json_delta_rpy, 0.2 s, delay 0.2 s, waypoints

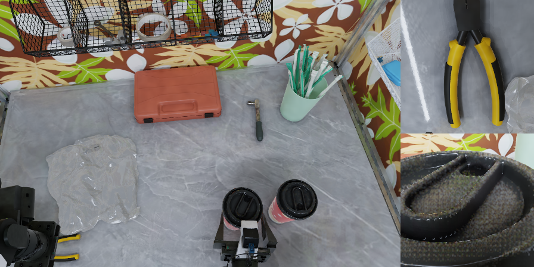R 246 -120 111, 97 -16 -19, -16 -99 0, 90. L 240 338 72, 2 8 -100, 99 -12 1, 46. Camera 148 -7 799, 43 -6 -90, -13 -99 0

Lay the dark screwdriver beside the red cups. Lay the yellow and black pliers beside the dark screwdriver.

{"right": {"position": {"x": -21.8, "y": -2.7, "z": 2.7}, "rotation": {"roll": -1.5, "pitch": 2.0, "yaw": 0.4}, "grip": 1.00}, "left": {"position": {"x": 0.2, "y": 0.0, "z": -0.2}, "rotation": {"roll": 0.1, "pitch": 0.5, "yaw": 0.0}}}
